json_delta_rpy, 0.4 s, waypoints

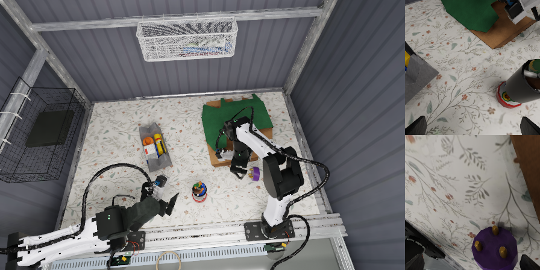R 242 -225 84, -33 -15 -93, 87 -43 -24, 88. L 153 91 169, 68 -47 -56, -58 -82 -1, 88. Camera -87 -37 962, 51 -2 -86, -7 -100 -1

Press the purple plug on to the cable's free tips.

{"right": {"position": {"x": -0.7, "y": -33.4, "z": -8.4}, "rotation": {"roll": -15.8, "pitch": -6.3, "yaw": 17.0}, "grip": 0.94}, "left": {"position": {"x": -35.0, "y": -39.8, "z": -16.8}, "rotation": {"roll": -8.4, "pitch": -10.9, "yaw": 1.4}, "grip": 0.95}}
